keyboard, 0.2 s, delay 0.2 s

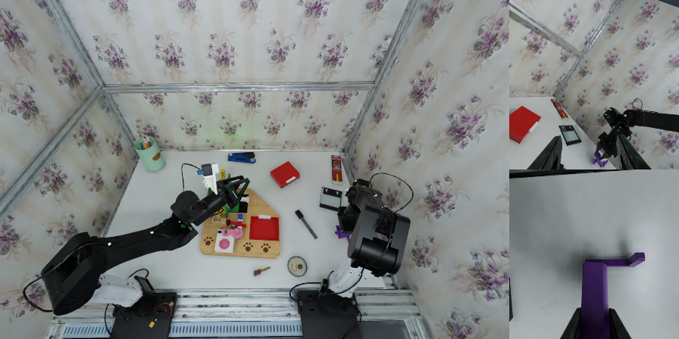R 359 832 385, 4 100 0, -6 0 -100, 23. L -37 560 422, 77 -17 61, 41 -60 -69, 50. Camera 887, 0 77 64, 100 0 0

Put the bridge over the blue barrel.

R> a5 r27 w1 i1 j1 x23 L> x1
